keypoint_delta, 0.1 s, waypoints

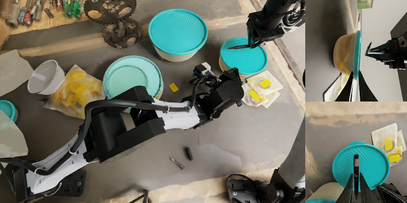R 332 443 391, 12 99 2, 15 0 -99, 12. L 267 480 302, 57 16 80, 11 -99 11, 10. Camera 551, -2 93 38, 100 2 0

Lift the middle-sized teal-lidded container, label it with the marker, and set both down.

R493514498504499482501498507 L499503501495512502497492504
